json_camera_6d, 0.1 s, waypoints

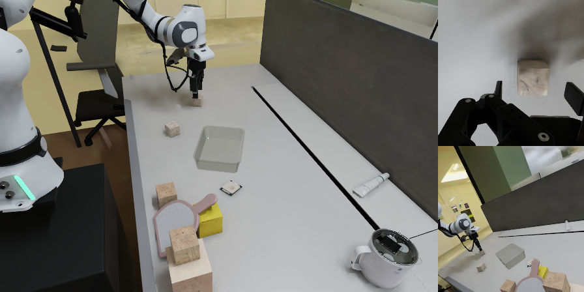R -91 -224 1219, -1 80 60, 17 -59 79, 80. Camera 607, 1 -80 -60
{"arm": {"position": [-0.091, -0.224, 1.219], "rotation": [-0.985, -0.112, 0.128, 0.170, -0.590, 0.789], "gripper": 0.080}}

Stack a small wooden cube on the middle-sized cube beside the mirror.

{"arm": {"position": [-0.094, -0.212, 1.229], "rotation": [-0.986, -0.110, 0.122, 0.163, -0.590, 0.791], "gripper": 0.080}}
